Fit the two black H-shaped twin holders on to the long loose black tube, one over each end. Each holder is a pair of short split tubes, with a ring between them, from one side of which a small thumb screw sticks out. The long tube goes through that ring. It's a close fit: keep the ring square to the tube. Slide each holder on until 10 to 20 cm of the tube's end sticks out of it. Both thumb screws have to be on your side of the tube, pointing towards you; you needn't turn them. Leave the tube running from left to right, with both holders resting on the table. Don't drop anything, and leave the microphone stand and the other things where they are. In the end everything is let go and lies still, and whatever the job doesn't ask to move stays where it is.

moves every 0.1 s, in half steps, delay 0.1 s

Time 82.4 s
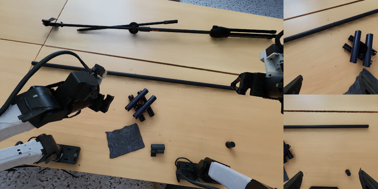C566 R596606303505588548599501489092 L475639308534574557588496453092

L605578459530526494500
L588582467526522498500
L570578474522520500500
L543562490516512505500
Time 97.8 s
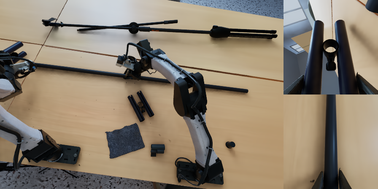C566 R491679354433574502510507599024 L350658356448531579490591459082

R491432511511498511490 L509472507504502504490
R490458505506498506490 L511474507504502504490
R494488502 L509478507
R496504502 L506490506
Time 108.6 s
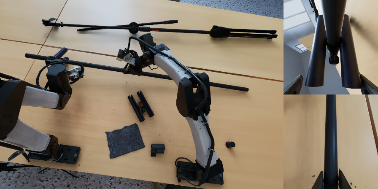C566 R491671356430571505510503599024 L406656350445527579488591461090

R498504500 L499462440
R498512500 L498452450
R498518500500500498490 L499456468
R498526498 L501464482
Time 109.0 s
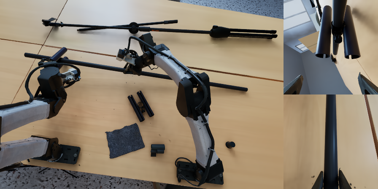C566 R491670356430571505510502600024 L406649342446528579488591460090

R500532496 L501484492
R498538496498500494490 L502488500
R498544496498500494490 L502492504
R498548494497500492490 L502496504
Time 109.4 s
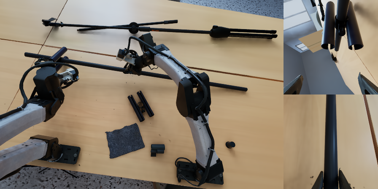C566 R490671357430571506510501600024 L405645339445528579488591460090

R498548494495500492490 L502496504
R499548490493500493490 L502498502
R499548492494500494490
R499548492494500494490
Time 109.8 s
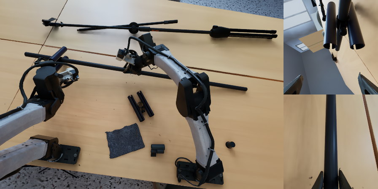C566 R490671357430571507510500599024 L405645340446527579488591460090

R499548492494500494490
R499548492494500494490
R499546490494500494490
R501542490494500494490
R502528494496500496490
R502510500
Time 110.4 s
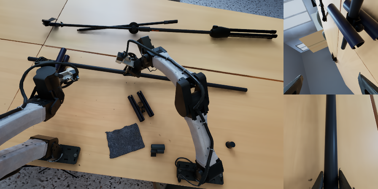C566 R490676356432573506510502599024 L406645340446527580488591460090

hold
hold
hold
R500502500500500500540 L500500500500500500464
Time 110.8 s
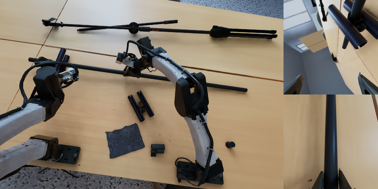C566 R490676356432573506510502599024 L406645340446527580488591460090

R500502500500500500540 L500500500500500500464
R504506498498500498540 L500500500500500500482
R508510499498502494531
R510510501499502492524
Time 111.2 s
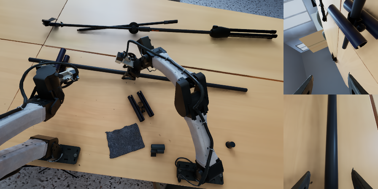C566 R489675356430571505509502600067 L406645340446527580488591460056

R510510501499502492510
R508508505502502494500
R505506508
R504504506
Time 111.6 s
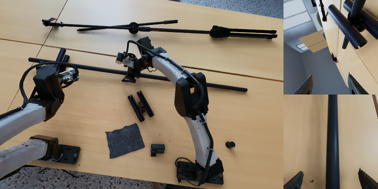C566 R490676355431572504509503600091 L406645340446527580488591460055

R502502506
R500504504
R497462510506500502500
R495424512508500505500
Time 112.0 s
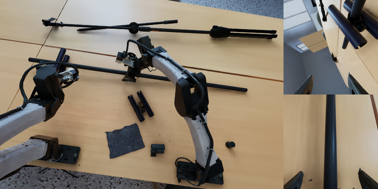C566 R490675356432573506510502599091 L406645340446527580488591460055

R504404494508500505500 L525498506500510500500
R514394471508500505500 L547494512500518502500
R538422421507518507500 L592502523491536491500
R557452383507536509500 L625510530480552482500
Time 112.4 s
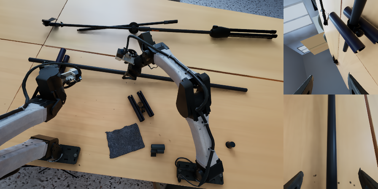C566 R491667354431572508511499599091 L411645340450529582485590460055

R574484352499562512500 L658512538473560462500
R578508341491578513500 L678510540468564448500
R583522337485590513500 L690514541457558437500
R592522346485598513500 L695526534447554434500
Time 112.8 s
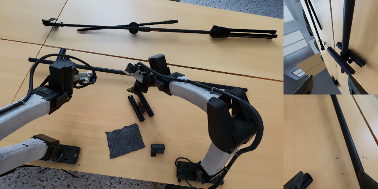C566 R501664332431564532536492593091 L433648345480551584483582446055

R597512360491602515500 L701528530438546431500
R598502374497604518500 L705526524434540431500
R594500400501594516500 L704524520426530432500
R590502423503584516500 L704526514420524434500
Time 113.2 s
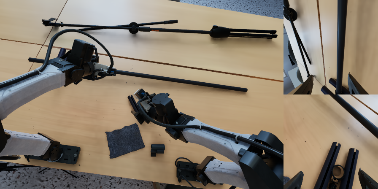C566 R510666307443563553566496575091 L459652350511575565489566426055

R575512458505562512500 L703526510417518436500
R562524477503544508500 L703526506413512439500
R548522492502528504500 L685528501418508448500
R532512495502518504500 L666528497426506456500
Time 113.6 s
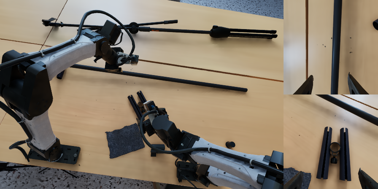C566 R519667296459560569586499551091 L493656354539590521494525403055

R522504496502510504500 L624530492451506468500
R518504495502508504500 L590532491472508476500
R515506493502506502500 L549522488483506485500
R515504493 L525516490487504489500
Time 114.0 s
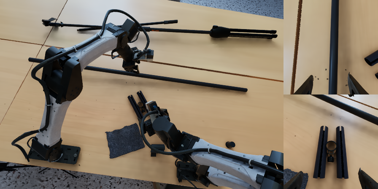C566 R520668296462559571588499548091 L511661354550587500494504400055

R512502495 L511514491489502493500
R506498498 L507514491492502495500
L507516493492502495500
L506516494492502495500
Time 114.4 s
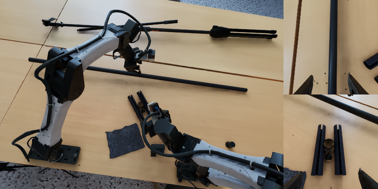C566 R522668296463558572589499546091 L513660354552586498493502400055

L506516496492502497500
L502512498
L500504500
hold
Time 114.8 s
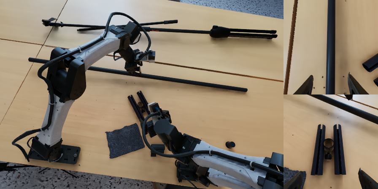C566 R522668296463558573589499546091 L514663353553585495492499400055

L500496500
hold
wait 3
R491510511 L508514501502500500495
R482520522 L516532501502502500495
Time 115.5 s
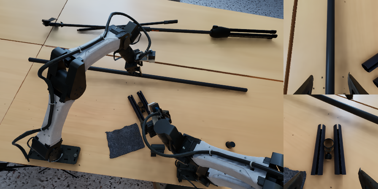C566 R522668296463558573589499546091 L514663353553584494492498400055

R484546521 L518552499
R487556519496500496500 L515572489
R493550513 L507576481492500505500
R502548506494500494500 L499570482493500507500
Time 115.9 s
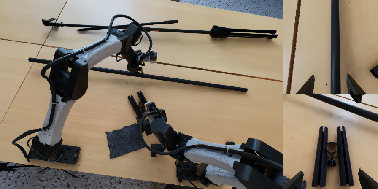C566 R518672298461555574589501546091 L517665355556583497491503400051

R508544501494500494500 L495558484493500507500
R510540501496500494500 L497552486494500504500
R510532501496500494500 L497542488494500504500
R510528499493500493500 L495534486494500504500
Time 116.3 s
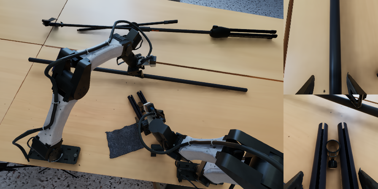C566 R517676299461555574589501546091 L517672355555583496491502400051

R510524497493498493500 L495528486494500504500
R508518499496498494500 L495524486496500504500
R508518499496498494500 L497524486496500504500
R508518499496500494500 L497524486496500504500
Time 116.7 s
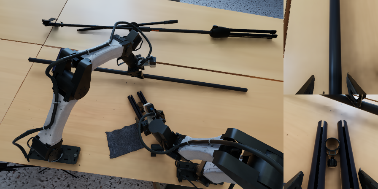C566 R518678299462556574589501546091 L517674354555584496491501400051

R506514502 L497516490
R504508502 L498510494
R502504502 L498506498
hold
